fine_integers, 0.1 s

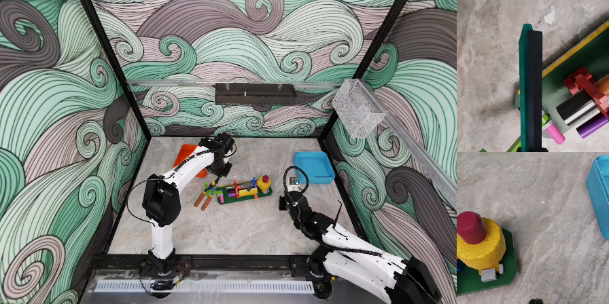R 269 -205 136, 87 0 -50, 1 -100 0, 0. L 352 88 155, 20 -9 -98, -44 -90 -1, 12. Camera -135 54 887, 65 0 -76, 1 -100 1
26897,-20519,13594,-27195,-91,-15680,0,35198,8802,15468,29966,-7029,3375,1156

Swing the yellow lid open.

26880,-20431,13551,-27237,-49,-15607,0,34590,5288,15679,28139,-10873,3323,0
